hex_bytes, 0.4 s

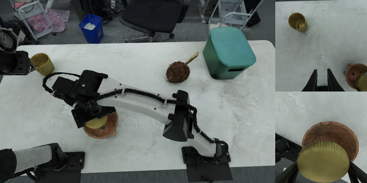R -159 578 194, -16 99 1, 86 13 49, 91. L -366 433 318, 1 89 45, 100 -2 1, 19. Camera 728, 1 89 47, 100 -1 0

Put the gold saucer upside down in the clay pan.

7FF8048067F87F27F61BB800800800800800800C85
